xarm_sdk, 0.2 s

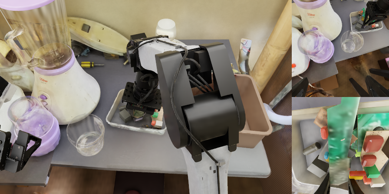R 374 -12 42, 1 16 -99, -21 -97 -15, 29. L 208 227 215, 60 -24 -76, -36 -93 2, 94. Camera -57 -20 665, 62 -2 -78, -3 -100 0
right.set_servo_cartesian([374.0, -11.7, 42.2, -171.1, 1.5, -12.1])
right.set_gripper_position(261)
left.set_servo_cartesian([208.2, 226.7, 215.1, 178.5, -40.1, -19.8])
left.set_gripper_position(844)

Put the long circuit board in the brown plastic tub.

right.set_servo_cartesian([376.7, -11.2, 79.4, -170.9, 1.0, -12.1])
right.set_gripper_position(228)
left.set_servo_cartesian([208.3, 226.7, 215.2, 178.5, -40.1, -19.9])
left.set_gripper_position(850)
